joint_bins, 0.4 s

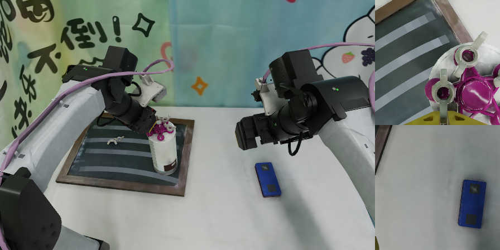R joints 18 71 82 -73 1 1, 262 -147 261, 44 13 -89, 29 -96 0, 90. L joints -11 82 78 -61 11 21, 322 140 211, 38 -27 -88, -56 -83 1, 4. Camera -118 -2 726, 65 5 -76, 7 -100 -1

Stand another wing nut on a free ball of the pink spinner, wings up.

128 128 128 128 128 128 242 127 128 127 129 127 126 0
